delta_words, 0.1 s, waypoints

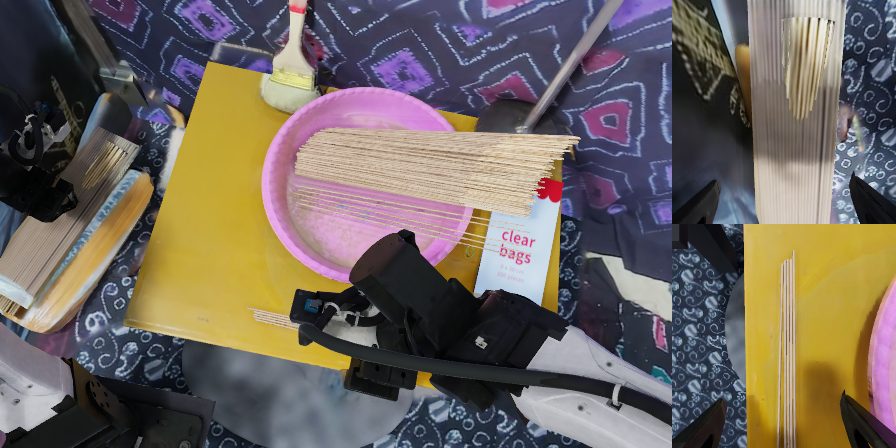R 23 622 69, -45 89 9, 21 0 98, 80. L -439 741 301, 6 98 20, 88 4 -47, 91. Camera 675, 0 95 31, 100 0 0

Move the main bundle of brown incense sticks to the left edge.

R right 15 up 25 away 7 tipaway 2 cw 10 tipleft 2 open 11 L right 36 up 49 near 4 tipaway 1 cw 2 tipright 2 open 1
